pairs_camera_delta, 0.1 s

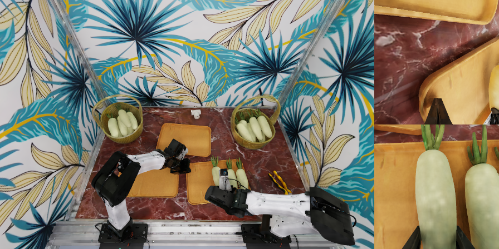R 160 304 839, -3 -1 100, 100 -3 3, 40. L 10 241 918, 58 45 68, 81 -24 -53, 0. Camera 889, 1 -62 -79

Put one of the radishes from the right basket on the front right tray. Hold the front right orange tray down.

R: position x=+5 y=+13 z=+13 rotation rx=+0.2 ry=+0.2 rz=+0.9 grip=-13 | L: position x=-18 y=+21 z=+10 rotation rx=-2.7 ry=-4.7 rz=+2.1
